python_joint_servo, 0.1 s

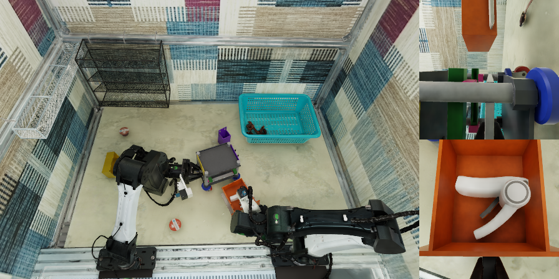R joints 81 62 40 -54 32 51, 120 -123 107, 54 12 -83, 39 -91 13, 11. L joints -19 130 42 89 76 90, 300 30 78, -8 -100 0, -1 0 -100, 6. Camera -168 33 982, 57 -3 -82, -2 -100 1
right.servo_j([1.418, 1.079, 0.693, -0.942, 0.562, 0.897])
right.gripper.move(0.011)
left.servo_j([-0.334, 2.274, 0.726, 1.551, 1.320, 1.573])
left.gripper.move(0.006)

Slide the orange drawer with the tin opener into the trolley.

right.servo_j([1.411, 1.106, 0.730, -0.868, 0.590, 0.920])
right.gripper.move(0.000)
left.gripper.move(0.000)
